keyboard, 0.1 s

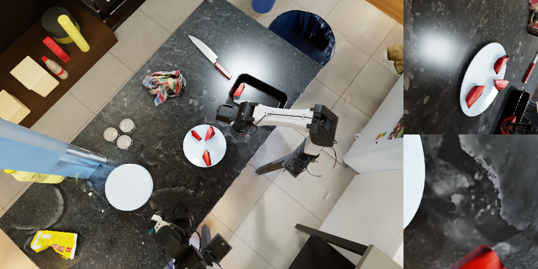R 157 1058 259, 2 100 -1, 69 -1 72, 28. L -77 980 -47, -6 65 76, -7 -76 64, 19. Camera 1143, 0 97 23, 100 0 0

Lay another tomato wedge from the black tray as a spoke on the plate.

R> a9 s7 q4 x4
